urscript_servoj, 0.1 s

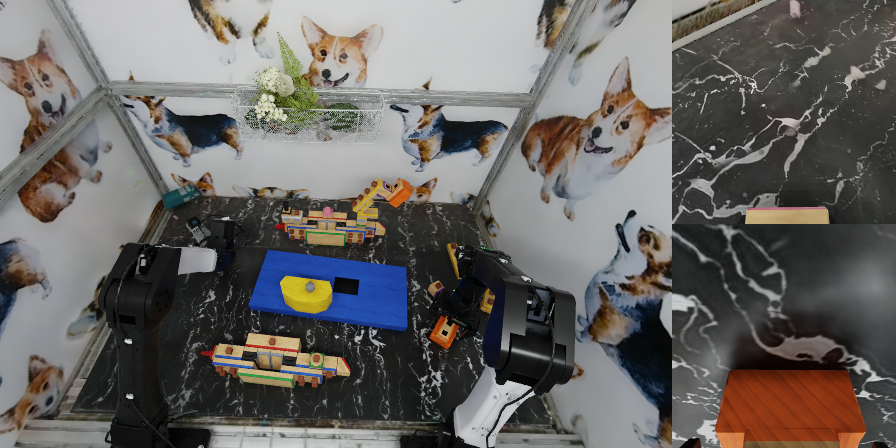R joints -14 107 69 -66 -6 21, 268 -352 33, -21 15 -97, -56 -83 -1, 74. L joints -5 130 75 8 -44 -36, 521 374 21, 56 66 -51, 76 -65 -1, 31. Camera -49 -51 803, 65 0 -76, 2 -100 2
servoj([-0.2488, 1.8625, 1.2073, -1.1439, -0.1105, 0.3673]) # right
rq_move(50) # right
servoj([-0.0907, 2.2610, 1.3141, 0.1435, -0.7752, -0.6221]) # left
rq_move(170) # left

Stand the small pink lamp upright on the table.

servoj([-0.2468, 1.8108, 1.3991, -1.3503, -0.0992, 0.2569]) # right
rq_move(48) # right
servoj([-0.0487, 2.0386, 1.3305, -0.2166, -0.5828, -0.7613]) # left
rq_move(255) # left
